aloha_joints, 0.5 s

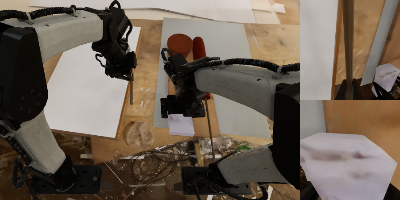R joints 26 87 47 -51 0 24, 208 -127 36, -1 0 -100, 4 -100 -1, 93. L joints -21 107 80 -56 18 -25, 330 49 87, 0 -33 -94, 6 -94 33, 9. Camera -37 -11 597, 48 -2 -88, 1 -100 2
[-0.365, 1.872, 1.401, -0.973, 0.314, -0.441, 0.09, 0.454, 1.522, 0.829, -0.883, -0.005, 0.417, 0.99]

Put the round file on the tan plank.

[-0.365, 1.872, 1.401, -0.973, 0.314, -0.441, 0.00, 0.239, 1.387, 1.046, -1.158, -0.049, 0.024, 1.00]
